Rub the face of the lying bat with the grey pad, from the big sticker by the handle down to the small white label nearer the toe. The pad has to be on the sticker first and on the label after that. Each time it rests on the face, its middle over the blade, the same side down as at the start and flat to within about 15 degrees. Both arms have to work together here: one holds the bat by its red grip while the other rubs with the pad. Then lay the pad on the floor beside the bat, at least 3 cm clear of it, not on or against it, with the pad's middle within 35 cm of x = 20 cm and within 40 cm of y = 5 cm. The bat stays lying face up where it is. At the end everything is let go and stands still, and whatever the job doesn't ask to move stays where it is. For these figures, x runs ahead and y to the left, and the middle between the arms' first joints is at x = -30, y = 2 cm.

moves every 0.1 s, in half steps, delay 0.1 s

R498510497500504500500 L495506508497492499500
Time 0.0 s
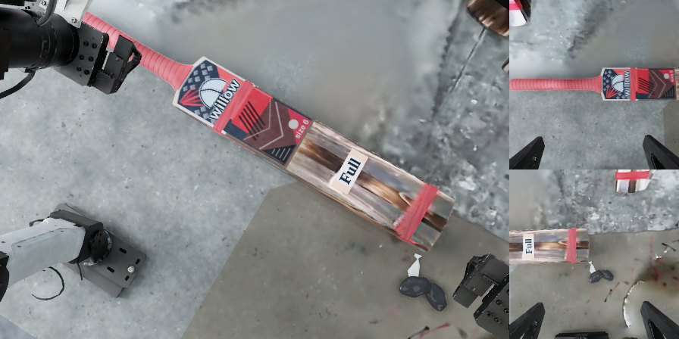C580 R576636239524590537585500447094 L449634317526587542586500449095

R497520495502508499500 L490512518495484499500
R491540489502516496495 L481528535489470497500
R489548486506524494495 L475540548484458496500
R489558486508530490492 L466552563478444495494
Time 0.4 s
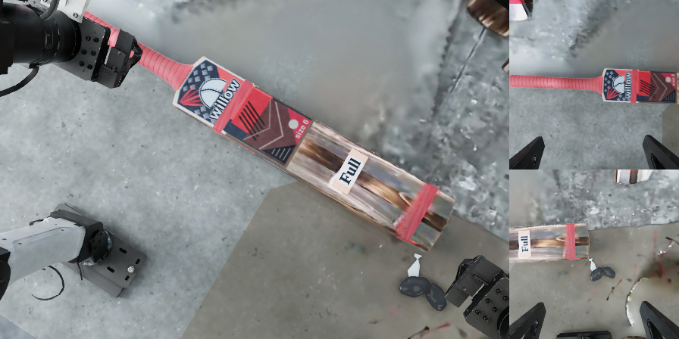C580 R574643237523591534583501444091 L448636320523588541589497455095

R495564489509538488495 L460558569478434495494
R502572492511542487493 L458564570477428493494
R506572494511544487495 L457564568477426493500
R511572495512546486492 L460568564477424493495
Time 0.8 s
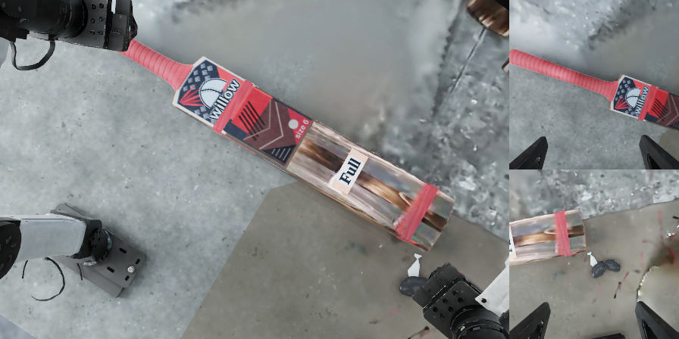C580 R570657234529591530574499433083 L443646330513593534598491485088

R512568497513548483494 L461572563478422495500
R515570498513548483493 L464570560480422494495
R515570498515550482495 L463568558481422495500
R518570499515550482493 L464570552481420495500
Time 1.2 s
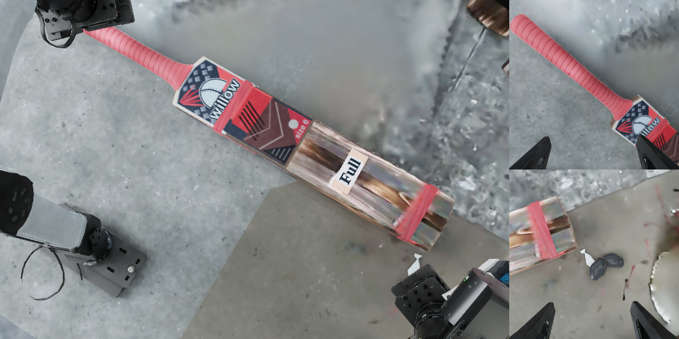C580 R568672231537590524560496420074 L438660339505597523597490522081

R518570499515550482495 L467572550481420495500
R519570500516550483493 L471578541478420495494
R520572502516550483495 L472582538476422496494
R518566503514546484494 L475576529479428496495
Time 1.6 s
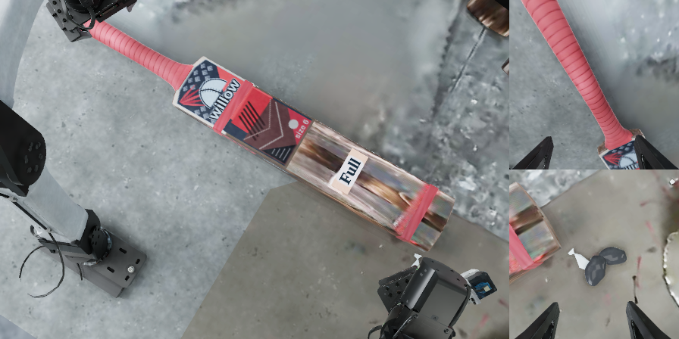C580 R567687230545588517542495410065 L434674346500599512582493557077

R519556505513542483500 L479568520480434498500
R520538506513536483500 L485548509485446498500
R519526507512530486500 L490534506487456498500
R516510504511520487500 L492518502492470498500
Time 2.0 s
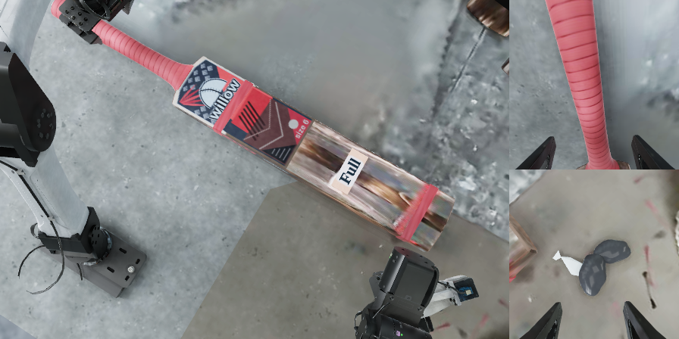C580 R567698229550586510526496404061 L432686350499600503561499579073

R515500502507514489500 L496508500495482499500
R512494500504508491500 L496502498495490499500
R510494497502506492500 L495500496495494499500
R509496495500504493500 L497500495495494499500
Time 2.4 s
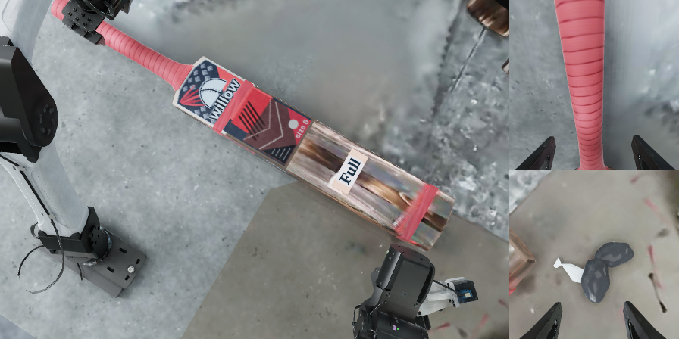C580 R568700231553584511521500402061 L432687351499600502554499584073

R508496493499504494500 L496500493495496499500
R506496494499504494500 L495500491493496500500
R502498496 L497502490493498500500
L498502489
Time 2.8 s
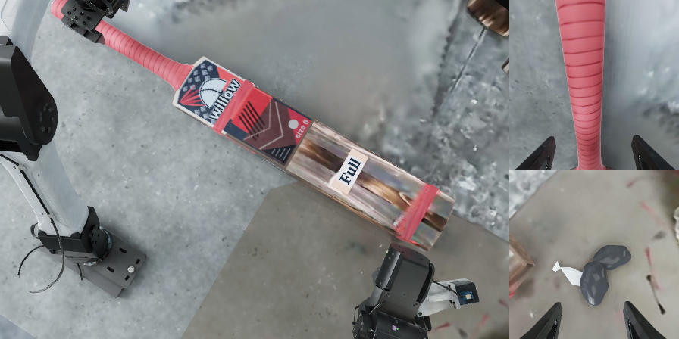C580 R569699230555583510519499402061 L431687351500600502553499585073

L499502491
L500500493
hold
hold
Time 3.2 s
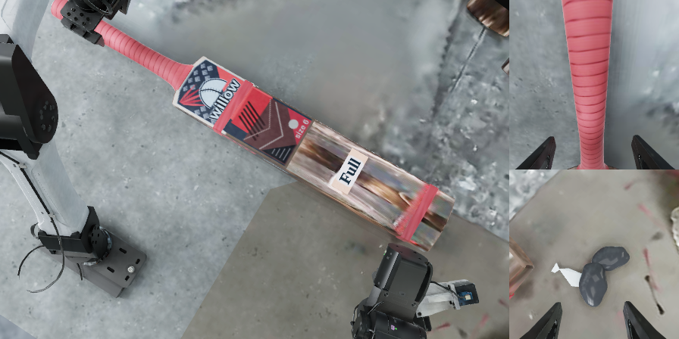C580 R569699230556582510518499402061 L431687350500600499552501585073

hold
hold
R507512500498498501486 L499516498
R514524503498498501486 L498534497
R520540506498498501493 L497556495
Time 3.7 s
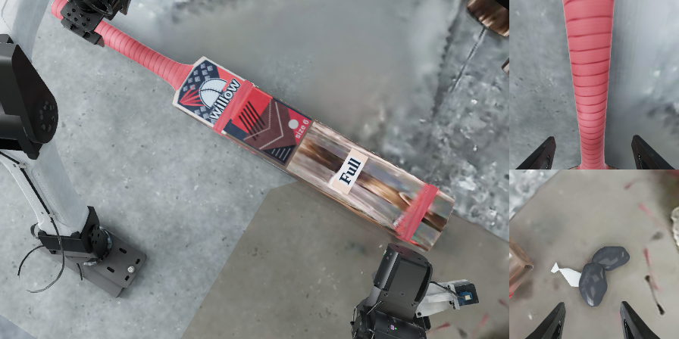C580 R569700230556582509519499402051 L431688350500600499552501585073

R525548510 L497566499
R525542515 L499558510507500500500
R521532520507498500500 L499550517509500499500
R517520525510496501500 L500536519509500499500
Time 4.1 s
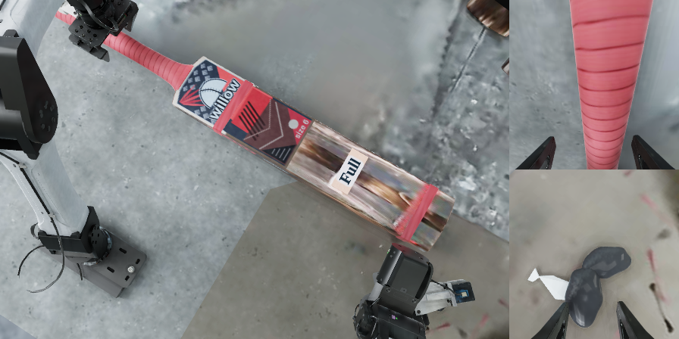C580 R572707228556583505518494402048 L431697347499600495552504585073

R511514522510496501500 L499530514507500500500
R507508515508496502500 L500522512
R503506512507496503500 L498516508
R503506512507498503500 L500512507
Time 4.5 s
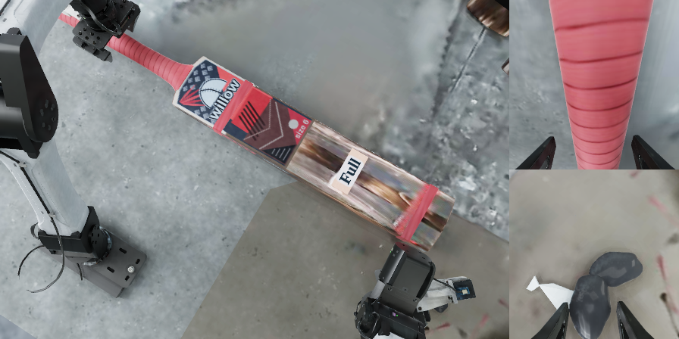C580 R574709230557582507518496402048 L431700348500600499552501585073

R500506512505498504500 L498512504
R499506510505498504500 L498510501
R501506509503498505500 L498512501
R500506507503498505500 L498510501
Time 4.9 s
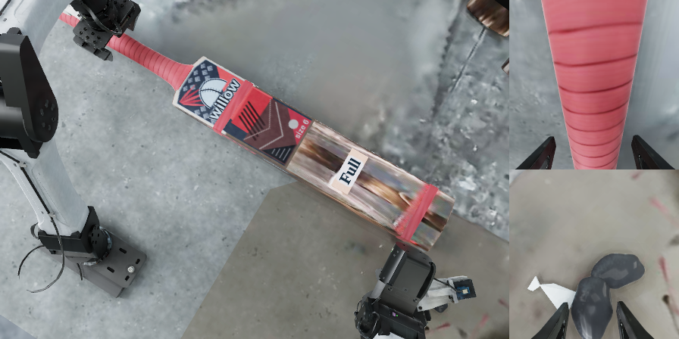C580 R574709230558581508518497402048 L431701349500600499552501585073

R497506507 L498506501
R497504507
R496504505
R496504505
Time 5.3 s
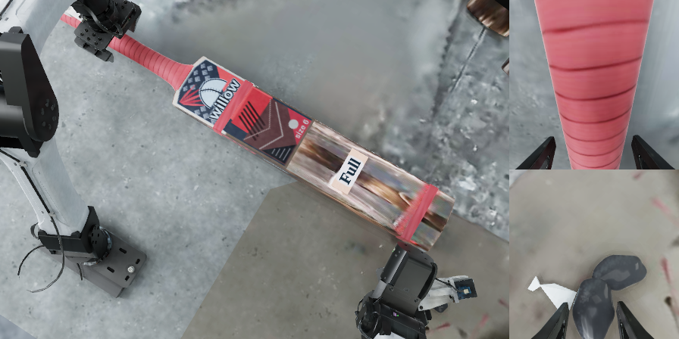C580 R574709231557582509518498402048 L431702349500600499552501585073

R498504504
R498502504
R498502504
hold
R497502502
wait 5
R498502504
R498502504501498502460 L500498500500500500460
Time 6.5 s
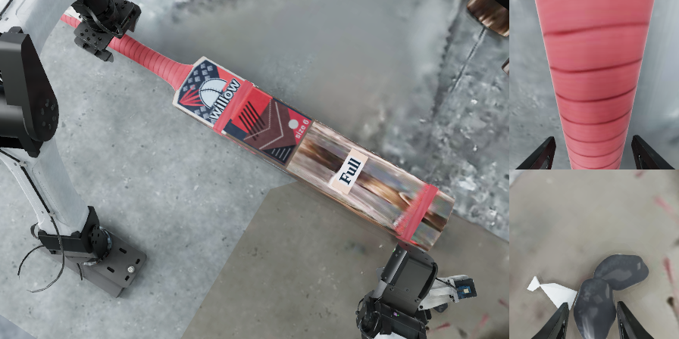C580 R574710231557582509518498402048 L431702349499600500552501585073

R498502504501498502460 L500498500500500500460
R499502494496500500471 L500498500500500500460
R498502492496500500471 L500498500500500500466
R499500494496500500471 L500500500500500500468
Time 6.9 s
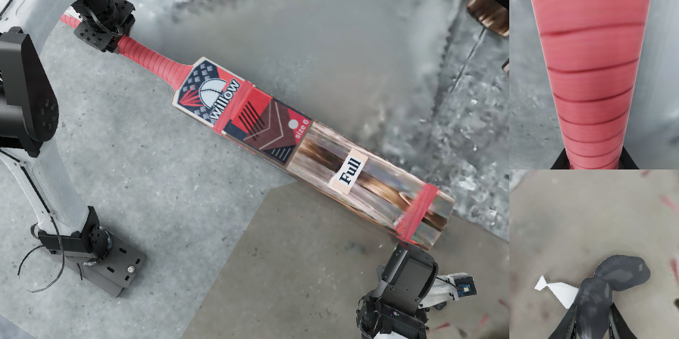C580 R574710232556582511519500402029 L431702349499600500552501585033

R499500494 L500498500500500500468
R499500494 L500498500500500500468
R499500494
R499500494
R499500494
hold
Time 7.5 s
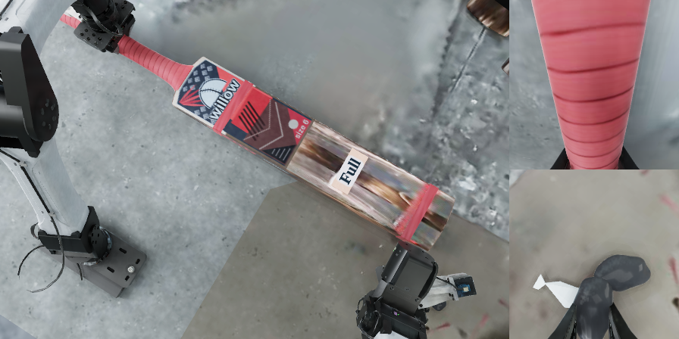C580 R574710232556582510519499402029 L431702349499600500552501585033

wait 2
R497476499 L500500500
R491452501 L500502500
R474422518
R460400543507502496490
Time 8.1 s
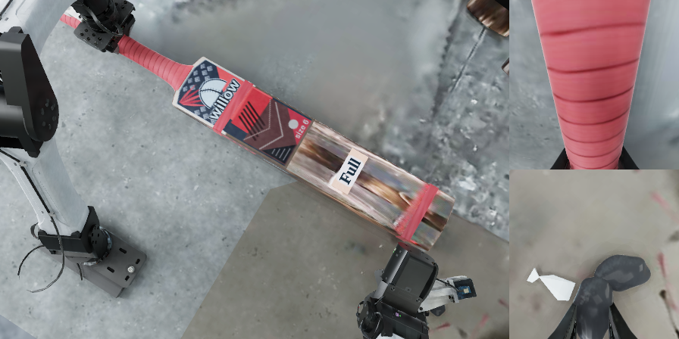C580 R572708230554584507520495402029 L431702349499600500552501585033

R437394569509498495490
R416402574505496497490
R403420580501482497490
R398436583499470498490
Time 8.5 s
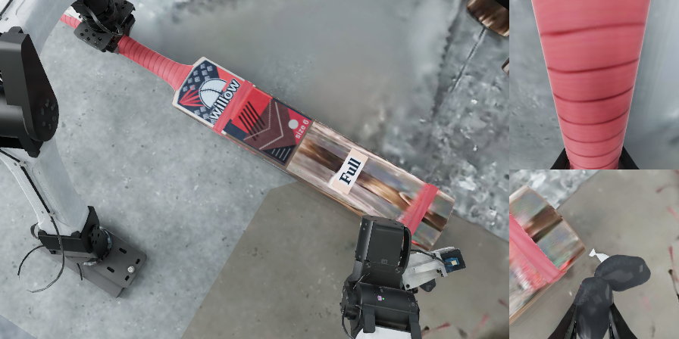C580 R560692243553584515530498405029 L431702349499600500552501585033

R400448589499460498490
R396452598500454500490
R393456612503450501490
R385462619502444503490
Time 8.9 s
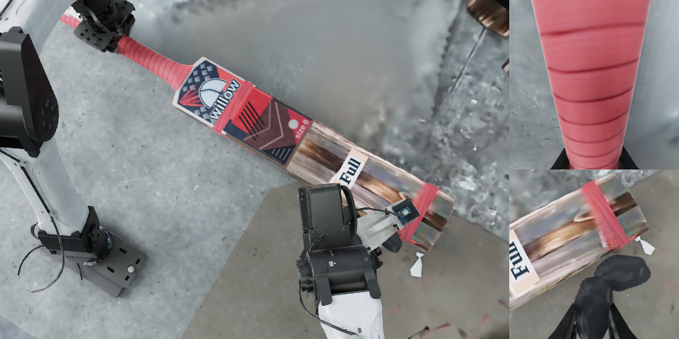C580 R545685255549585522549495413029 L431702349499600500552501585033

R380470622501442506490
R377472624501438506490
R373476626502436508490
R369480627502434508490
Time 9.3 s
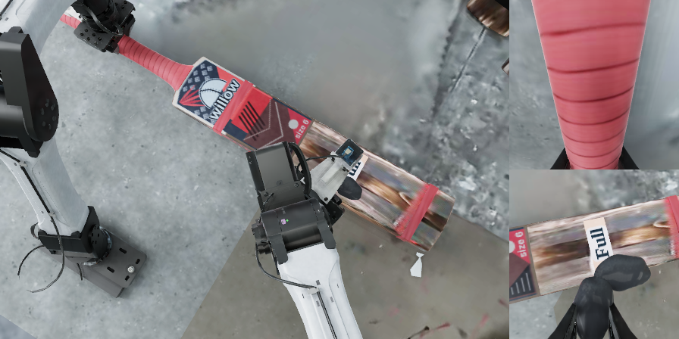C580 R527681273540586532572493431029 L431702349499600500552501585033

R366482630503434510490
R363486632503432510490
R360490632505432511490
R359492630503430512490
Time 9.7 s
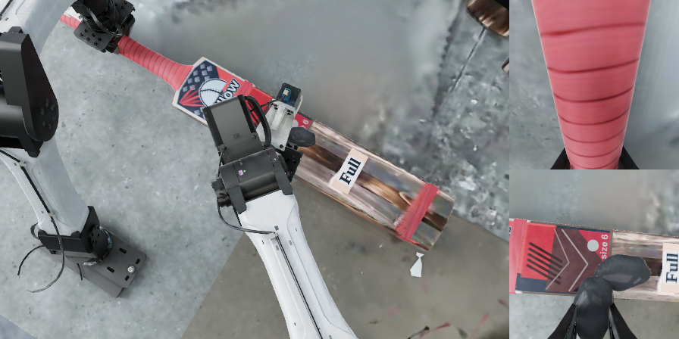C580 R508680292526588540590492457029 L431702349499600499552501585033

R370500617502434511490
R379504602501438509490
R400516577500448507490
R414524562500454507490
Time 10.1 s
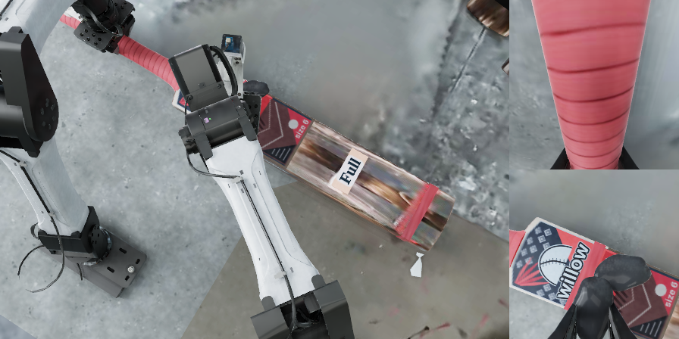C580 R488682313508589544599496490029 L431702349499600499552501585033

R440534536501468506490
R460538522504480507490
R472532515507488508490
R472526519510492508490
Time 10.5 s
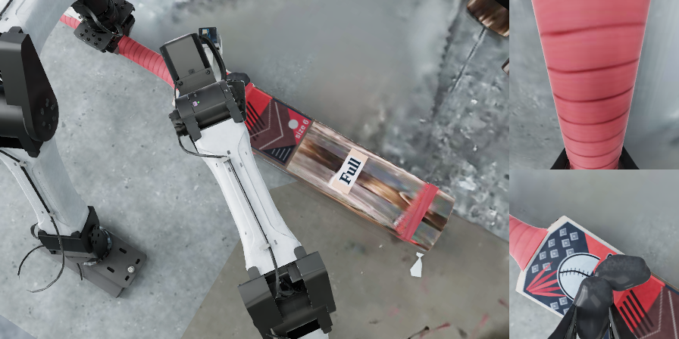C580 R483689316503591541600495504029 L431702349499600499552501585033

R472510524513494511490
R472500527514496512490
R472496524513496511490
R475488524513496511490
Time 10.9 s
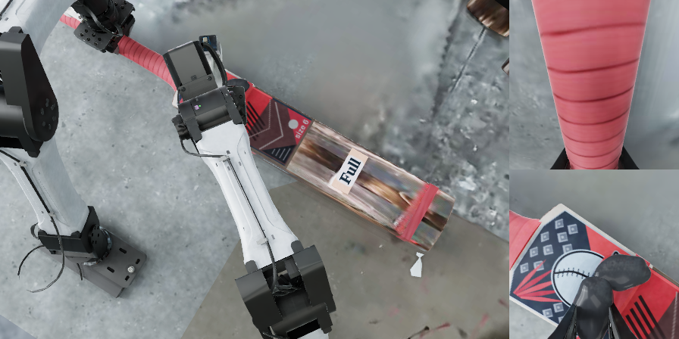C580 R482693316502592540600495506029 L431702349499600499552501585033

R475486524513496511490
R476488522512496509490
R477488521512496509490
R480488517510498508490
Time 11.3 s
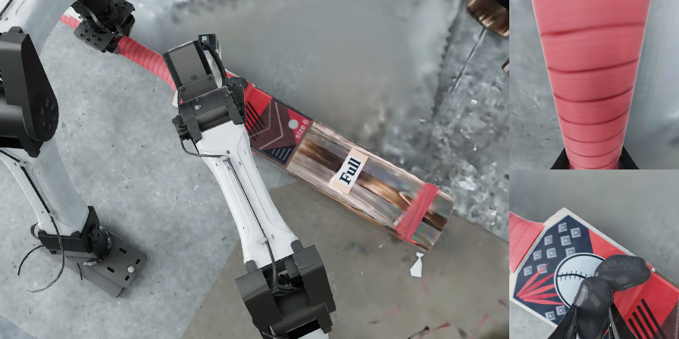C580 R481693317501591541600496506029 L431702349499600499552501585033

R482488513509498506490
R487488510507498503490
R494492506
R499494503
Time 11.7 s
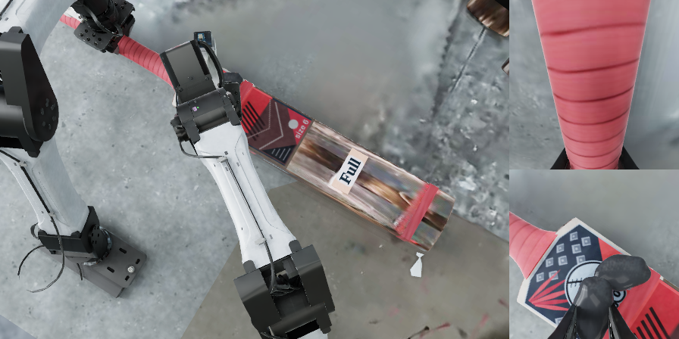C580 R479692319498590544600499508029 L431702349499600499552501585033

R503496501
R503496501
R503496501
R502496499
R502496499
R503496501
R503496501
R502496499
R502496499
hold
R503508501
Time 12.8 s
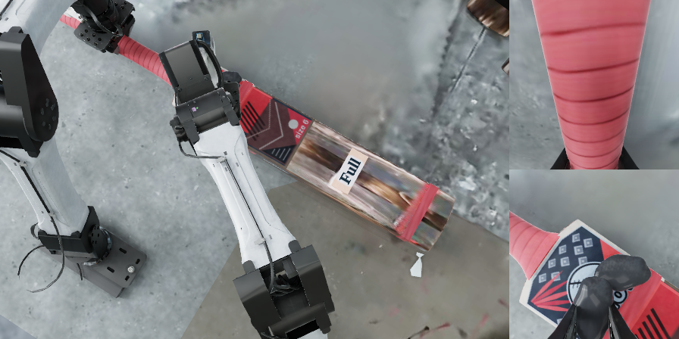C580 R479692319498589545600499508029 L431702349499600499552501585033

R501520502
R501528502
R503536501
R501534502
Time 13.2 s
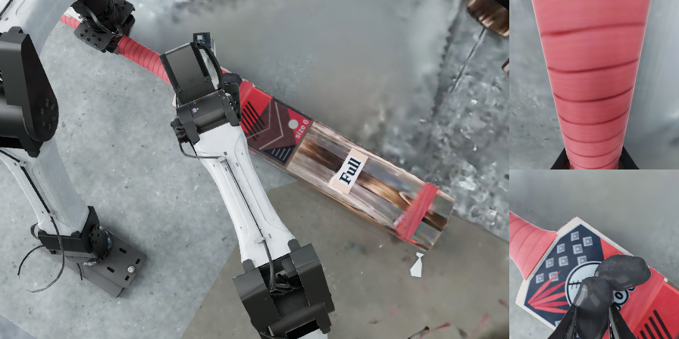C580 R479694319498590544600499508029 L431702349499600499552501585033

R501530502
R501526502
R502524499
R508524493
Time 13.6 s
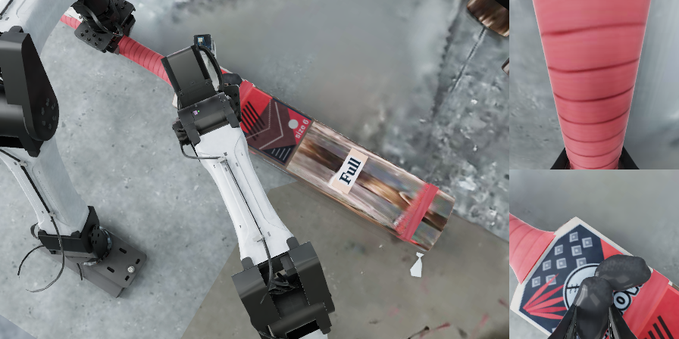C580 R479695319498589546600499508029 L431703349499600499552501586033

R516524488
R535522476
R550518463
R571518447493500500490
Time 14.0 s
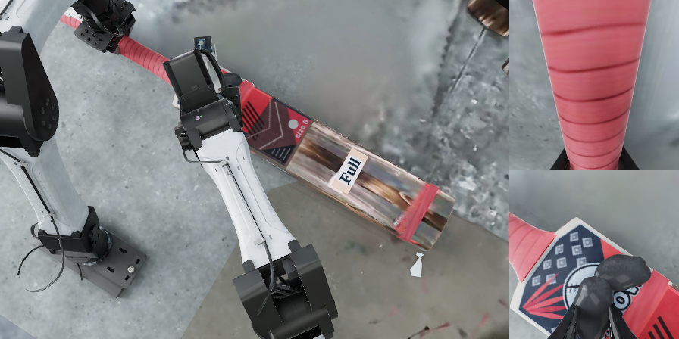C580 R480695318497587548600499509029 L431703349499600499552501586033

R590516443491502501490
R598516443491502501490
R600516444493502500490
R594516443495500499490
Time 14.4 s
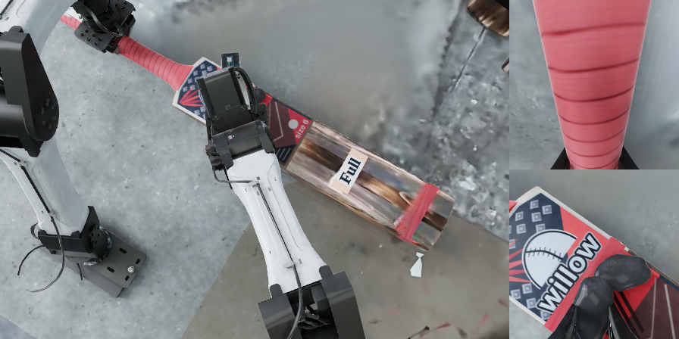C580 R492695310497588547600499508029 L431703349499600499552501586033

R590516443
R587516443
R588516444
R587516443
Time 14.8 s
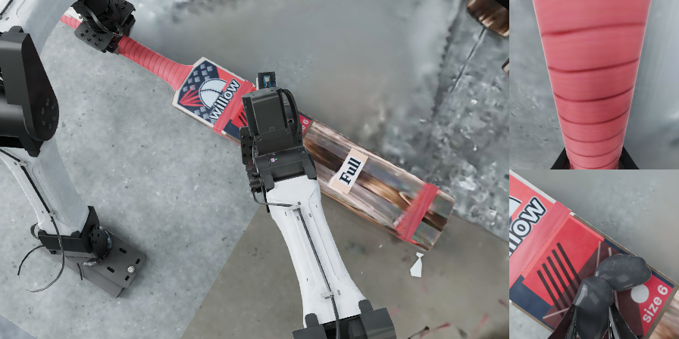C580 R507695302498588547600498507029 L431703349499600499552501586033

R585516444
R582516443
R582516443
R581516441
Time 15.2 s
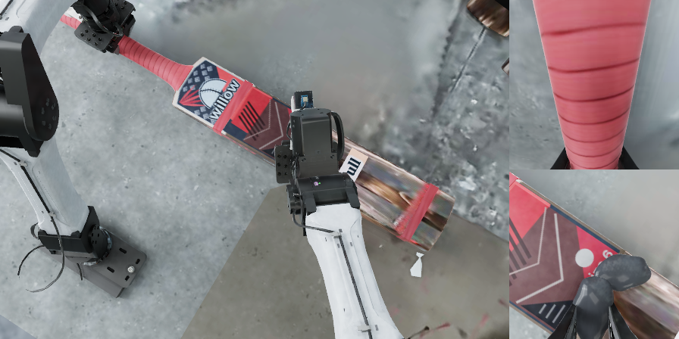C580 R521695294498588547600498507029 L431703349499600499552501586033

R581516441495496503490
R572516445495496503490
R564518447495496503490
R541518456495496503490
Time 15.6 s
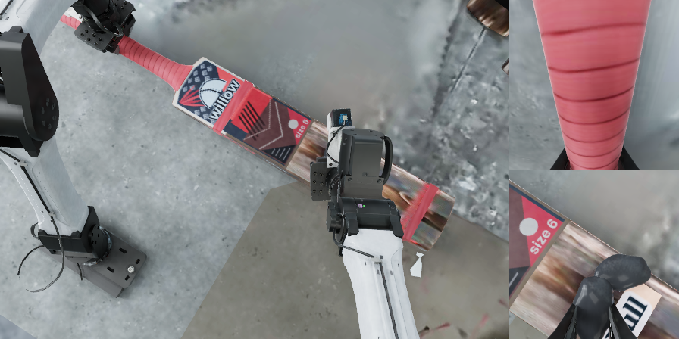C580 R535694287499588547600498506029 L431703349499600499552501586033

R528516465495494503490
R513516476496496505490
R505516481496496505490
R499514482496498505490
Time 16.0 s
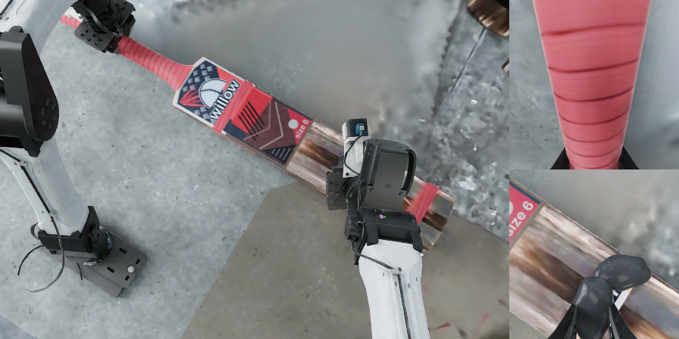C580 R540695284499588547600498507029 L431703349499600499552501586033

R498514485
R498512485
R496512486
R497512488
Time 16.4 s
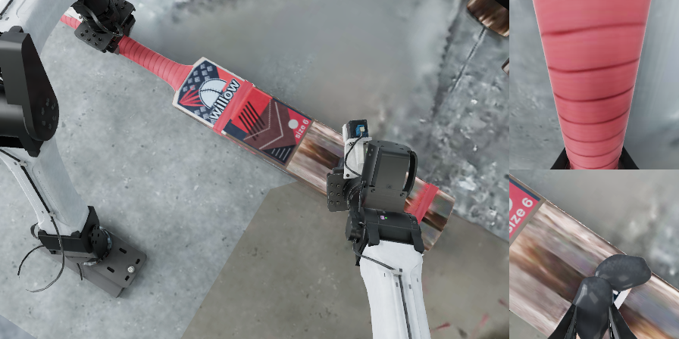C580 R540695283498589546600498508029 L431703349499600499552501586033

R498510489
R497510490
R497510490
R497510490
